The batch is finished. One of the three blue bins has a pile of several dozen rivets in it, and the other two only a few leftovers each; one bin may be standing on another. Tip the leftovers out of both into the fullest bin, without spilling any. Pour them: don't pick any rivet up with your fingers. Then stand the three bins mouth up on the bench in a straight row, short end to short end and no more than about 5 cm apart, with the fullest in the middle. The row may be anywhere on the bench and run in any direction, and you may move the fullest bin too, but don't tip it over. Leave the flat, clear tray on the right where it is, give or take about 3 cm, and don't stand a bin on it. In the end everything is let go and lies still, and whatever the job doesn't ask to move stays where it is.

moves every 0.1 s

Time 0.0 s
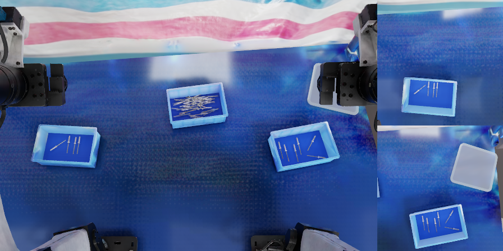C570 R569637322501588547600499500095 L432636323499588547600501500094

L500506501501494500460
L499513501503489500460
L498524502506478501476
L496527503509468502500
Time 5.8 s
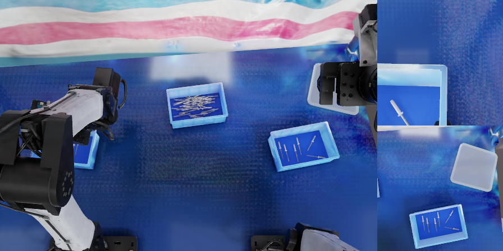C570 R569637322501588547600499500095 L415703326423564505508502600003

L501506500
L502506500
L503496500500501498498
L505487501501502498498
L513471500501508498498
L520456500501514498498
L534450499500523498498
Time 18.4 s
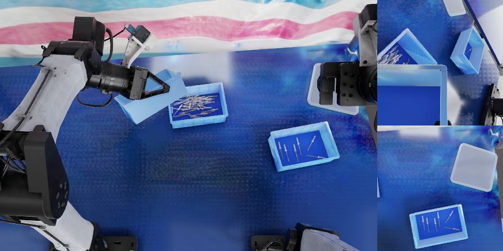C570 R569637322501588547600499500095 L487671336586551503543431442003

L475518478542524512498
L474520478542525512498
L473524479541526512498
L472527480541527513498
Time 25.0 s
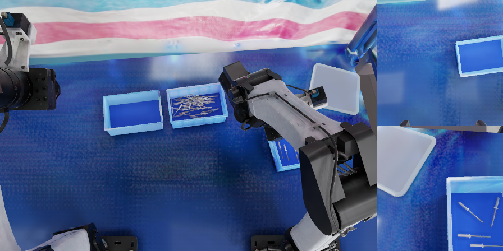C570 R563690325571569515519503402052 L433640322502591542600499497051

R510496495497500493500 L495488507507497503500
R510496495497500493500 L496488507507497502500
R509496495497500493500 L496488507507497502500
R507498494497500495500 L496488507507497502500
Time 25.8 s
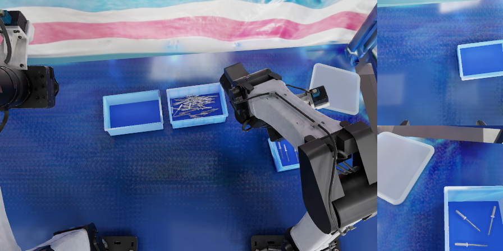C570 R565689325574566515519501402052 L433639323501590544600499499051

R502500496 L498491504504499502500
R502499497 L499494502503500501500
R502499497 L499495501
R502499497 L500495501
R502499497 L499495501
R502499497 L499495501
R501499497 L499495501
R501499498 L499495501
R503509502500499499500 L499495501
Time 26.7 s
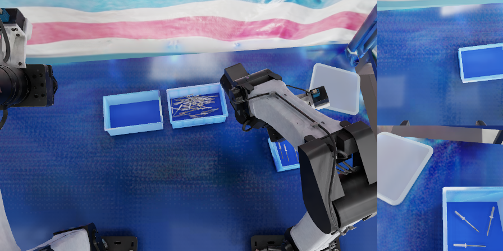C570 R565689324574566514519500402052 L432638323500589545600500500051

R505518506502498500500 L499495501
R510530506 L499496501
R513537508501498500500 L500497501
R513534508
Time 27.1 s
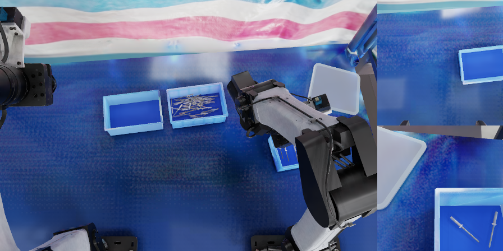C570 R570698323575565513518498402052 L432637324500588547600501500051

R512529508501498500500
R508520506501499500500
R506515504500499500500
R503509504500499500460
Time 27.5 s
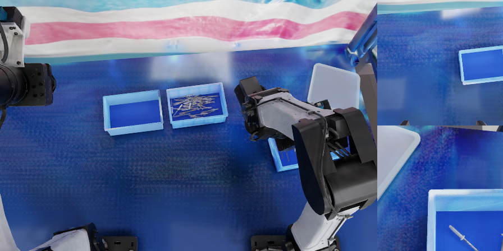C570 R573704323575565512518497402043 L432637324500588547600501500051

R501505503501499500460
R499504503501499500466
R498504502500499501487
R497507501
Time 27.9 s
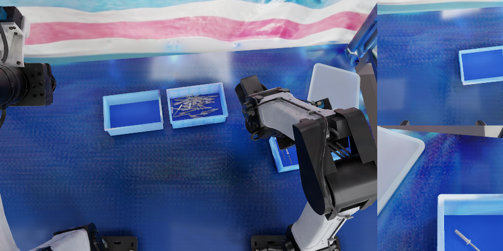C570 R574703324577563513518499402003 L432636324500588547600501500051

R497508498498499502500
R497508498498499502500
R497508498498499502500
R496498499499498503498
R494488500500497503498
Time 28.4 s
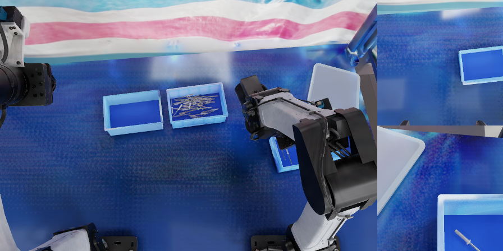C570 R574703324577563514518499402003 L432636324500588547600501500051

R487473499500491503498
R480457499500485503498
R469449498500476503498
R461450496499470502498
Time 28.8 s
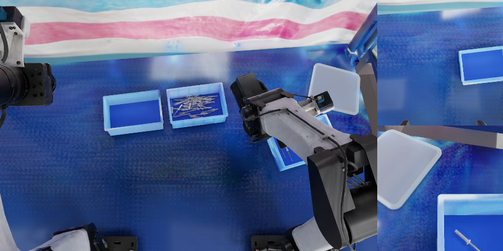C570 R568692325572564527533503406003 L432636324500588547600501500051

R454463493496466500498
R449474492495465499498
R443484492495465500498
R440488493496466502498
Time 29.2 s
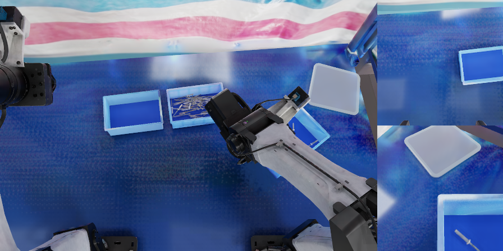C570 R551684322559564549565499424003 L432636324500588547600501500051

R439489493497466505498
R438489494498467508498
R437489495497467512498
R436489496497467514498
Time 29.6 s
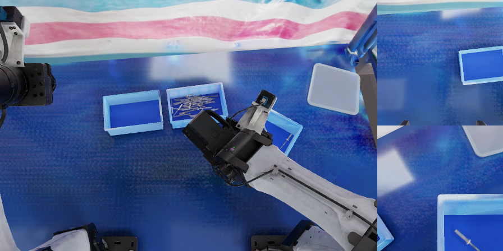C570 R534682319537569562586499449003 L432636324500588547600501500051

R435489497495467516498
R432488496494466517498
R430487496493465517498
R427483496492465518498
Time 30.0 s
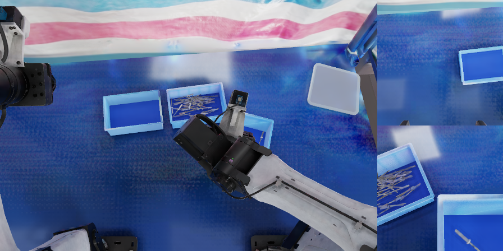C570 R522683316515577562596503473003 L432636324500588547600501500051

R425478497492465519498
R424476497493465519498
R432480497494469517498
R441482496495473514498
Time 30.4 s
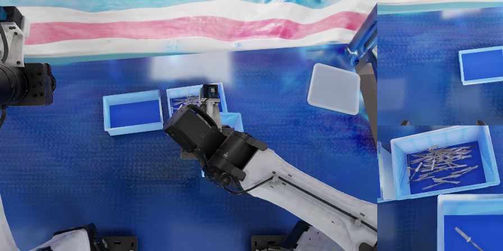C570 R506681315490584554599513499003 L432636324500588547600501500051

R456482498498481512498
R466480500500487511498
R474480501502492510498
R477481502503494510498
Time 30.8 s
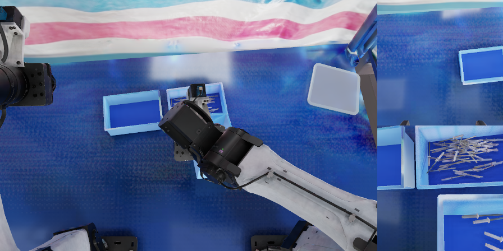C570 R500681314481586547598516510003 L432636324500588547600501500051

R479481503503495509498
R479481503503495509498
R479481504504495509498
R480481504504496509498
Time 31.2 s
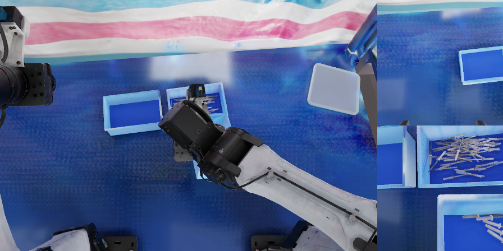C570 R500681313480586547598516511003 L432636324500588547600501500051

R480481504504496509498
R480481504504496509498
R480481504504496509498
R480481504504496509498
R480481504504496509498
R482482504504496508498
R487485504503498506498
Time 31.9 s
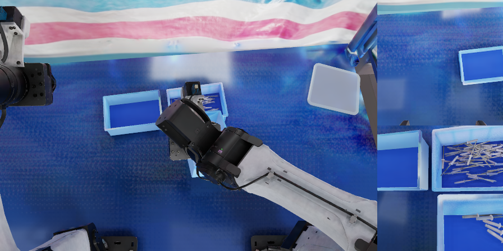C570 R496679314475584548597521514003 L432636324500588547600501500051

R493491502502499504498
R497494501
R497496500
R498496500
R498496500
R498496500
R498496500
R498496500
R499496500
R499496500
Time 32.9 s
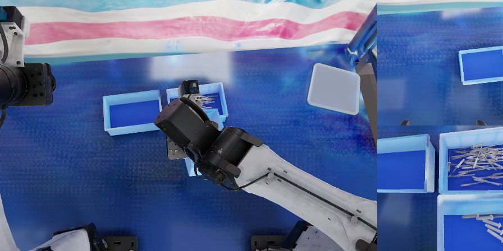C570 R495678314473583548596523515003 L432636324500588547600501500051

R500496501
R500497501
R498494503497502503498
R496491506493504505498
R493488513486509508498
R493491516478512509498
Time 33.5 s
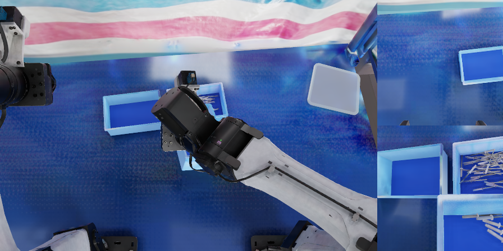C570 R491672318468583546594531511003 L432636324500588547600501500051

R495497518472515511498
R496500515469515512498
R496503513467515514498
R496504513467514515498
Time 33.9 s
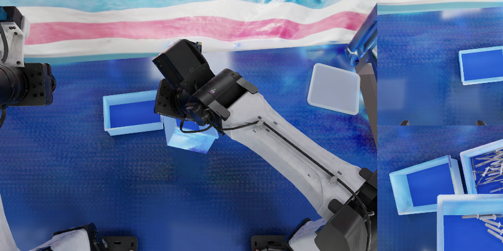C570 R488667328461587531589544488003 L432636324500588547600501500051

R497507513466514517498
R498508513466513518498
R498511513466512519498
R498512513467511519498
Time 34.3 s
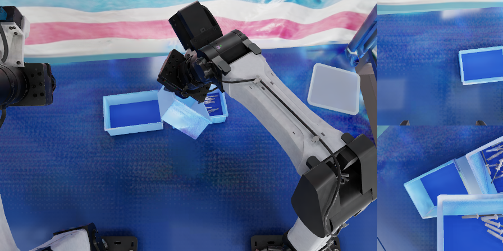C570 R487668337449585515576553463003 L432636324500588547600501500051

R499513510468510519498
R501513508469510519498
R503511505471509519498
R505510504473508519498
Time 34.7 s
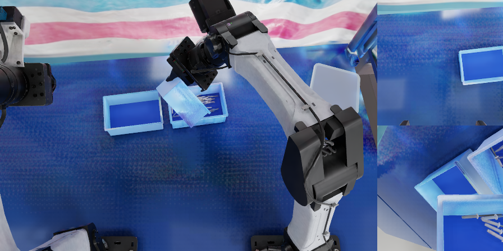C570 R488671343436577502562554442003 L432636324500588547600501500051

R506507503475507518498
R506504503476506518498
R506501503477505518498
R506500502478504518498
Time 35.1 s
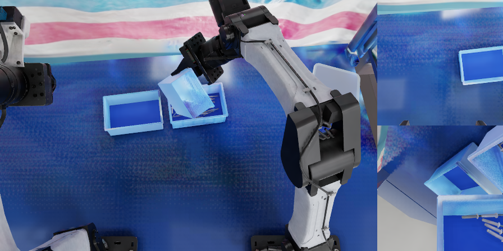C570 R490672347426567496551552431003 L432636324500588547600501500051

R507501500478504518498
R508501500477504518498
R508502500477503519498
R508502501477503519498
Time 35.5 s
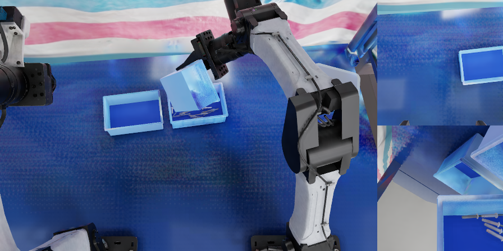C570 R493673350416553491539548422003 L432636324500588547600501500051

R508502499478503519498
R508501499478502519498
R507500498480502518498
R506500497482501516498
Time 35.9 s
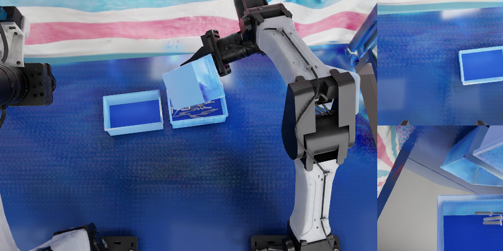C570 R496674353409540487531543415003 L432636324500588547600501500051

R504500494485501512498
R503498494488500509498
R502498494490500507498
R503499495490500506498
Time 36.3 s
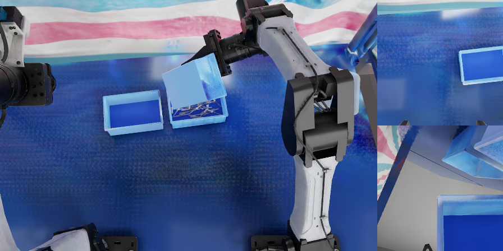C570 R496673352407535486529542414003 L432636324500588547600501500051

R503501494490501505498
R503502495490501504498
R503503495490501504498
R503503495490501504498
R503503495490501504498
R503503495490501504498
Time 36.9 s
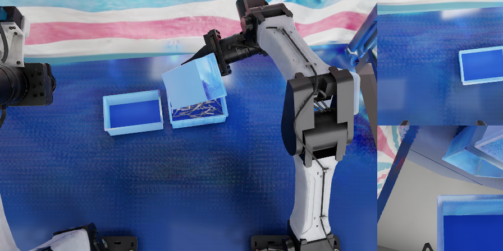C570 R496673352407534485529542414003 L432636324500588547600501500051

R503503495490501504498
R503503495491501504498
R503503496493501502498
R502501497495500501498
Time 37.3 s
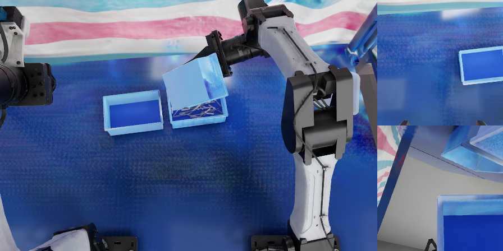C570 R496674352406531484527538412003 L432636324500588547600501500051

R501501497496500501498
R500501497
hold
hold
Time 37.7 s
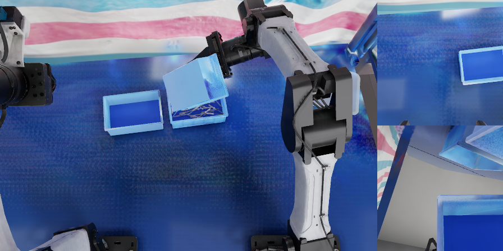C570 R496674351406530483527536411003 L432636324500588547600501500051

hold
R505497500500502495498
R510494501501503489498
R520494503503507478498
R529491505506510469498
R537488506508512461498
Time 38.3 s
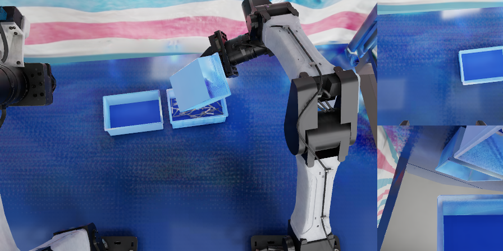C570 R501675352412545488528531409003 L432636324500588547600501500051

R542489507508514457498
R545495508505516455498
R548502507503518453498
R550504506501519452498
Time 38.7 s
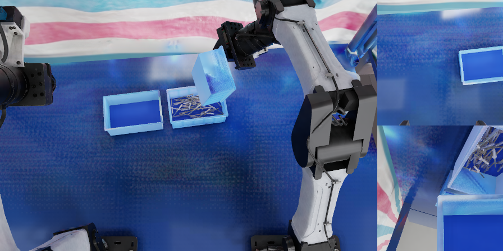C570 R512674355434575500527523407003 L432636324500588547600501500051

R553501506501520452498
R552497504502519451498
R552497503502518451498
R553501501501517450498
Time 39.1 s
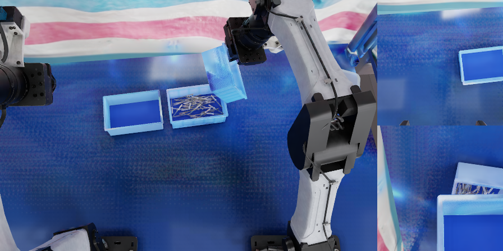C570 R522674357465594507521515403003 L432636324500588547600501500051

R554506502500517449498
R555512502500515448498
R555514502500514447498
R553512502501511446498
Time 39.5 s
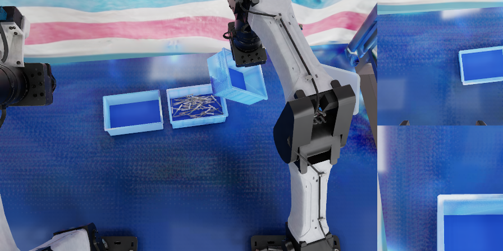C570 R533679357512599506512505401003 L432636324500588547600501500051

R552508504503508445498
R549508506504504445498
R547507506504501445498
R541511507505498450498
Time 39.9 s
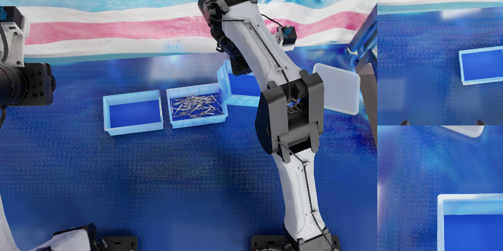C570 R543687358552585503508499400003 L432636324500588547600501500051

R536514507505496454498
R528521506504495465498
R520526510506495474498
R514525510507495482498
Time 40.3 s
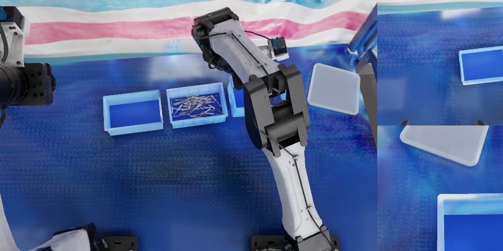C570 R549698356572569502509494401003 L432636324500588547600501500051

R510523511507496486498
R507514511507496488498
R506507510506496489498
R505503508505496490498
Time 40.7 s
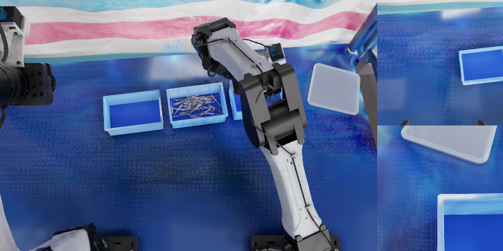C570 R550703357575566505509496401003 L432636324500588547600501500051

R504503506504496491498
R504503505503497492498
R504503504503497492498
R504502504503497493498
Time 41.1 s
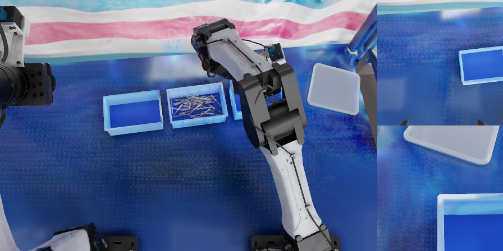C570 R550703358576565506510498401003 L432636324500588547600501500051

R503503504502497493498
R503502504502497493498
R503502503502497494498
R503502503502497494498
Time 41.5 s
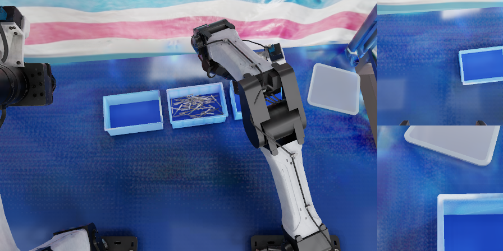C570 R550703358576564506510498401003 L432636324500588547600501500051

R503502503502497494498
R502502503502497494498
R502502503502498494498
R502502503502498495498
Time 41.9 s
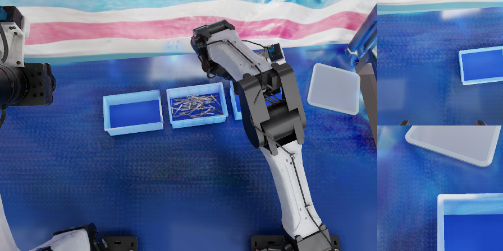C570 R551703358577564507511498401003 L432636324500588547600501500051

R502502503502498495498
R502502503501498495540
R502503503501498495540
R503495502501498495537
R503484501501498494511
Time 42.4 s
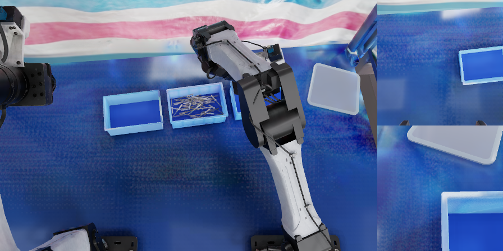C570 R550704359577564508511499401049 L432636324500588547600501500051

R503470499500495495506
R504456499500492496500
R506443495500485498500
R508432491501480501500
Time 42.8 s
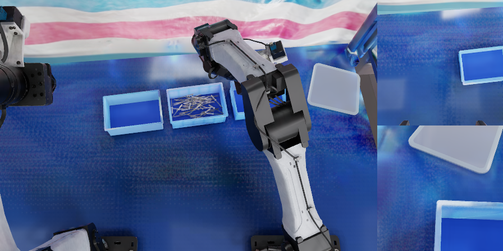C570 R551698356576565510517496402051 L432636324500588547600501500051

R510432488502475503500
R510440489503472504500
R509455492502475503500
R507466497501478501500
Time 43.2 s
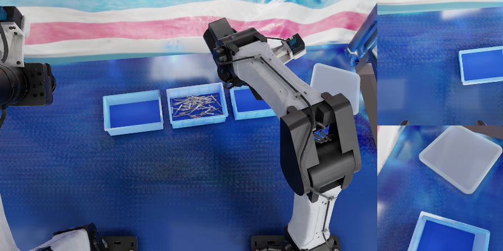C570 R553682350566570527541498409051 L432636324500588547600501500051

R505478505502486499500
R504486505502491498500
R503488506503495497500
R504487504503498497500
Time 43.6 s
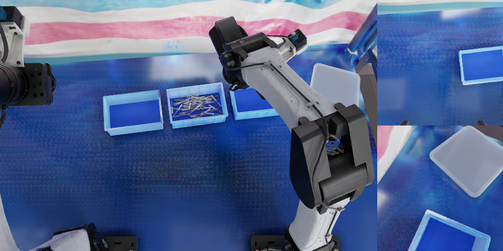C570 R553682350562572532550496413051 L432636324500588547600501500051

R505485503504499497500
R506485502505500497500
R506485502505500497500
R506485502505501497500
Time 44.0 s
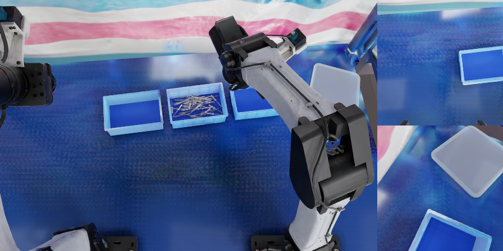C570 R553682351561572533550496414051 L432636324500588547600501500051

R506485501505501497500
R506485501505501497500
R506485501505501497500
R506485501505501497500
R506485501505501497500
R506485501505501497500
R506487501504501497500
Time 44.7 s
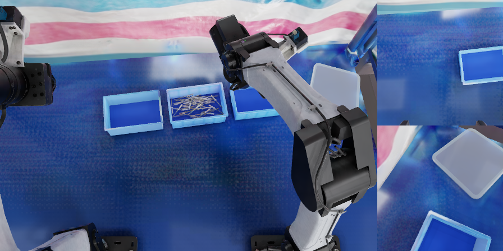C570 R553680351561572534550498414051 L432636324500588547600501500051

R505492501503501497500
R504497501
R503499501
R503500501
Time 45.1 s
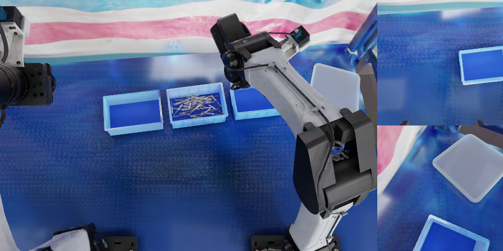C570 R554678351562570535550499413051 L432636324500588547600501500051

R502500501
R502500500
R502500500
R502500500
R502500501
R502500501
R502500500
hold
R502500500
R502500501
R502500501
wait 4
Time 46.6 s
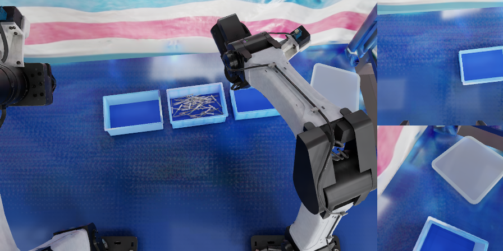C570 R554678351563570535550499413051 L432636324500588547600501500051

hold
hold
hold
hold
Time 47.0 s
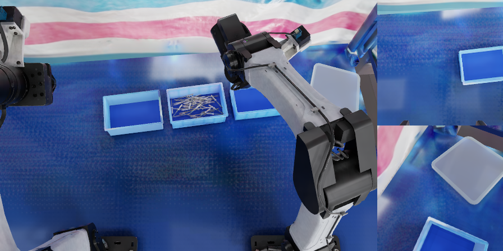C570 R554678351563569535550499413051 L432636324500588547600501500051

done
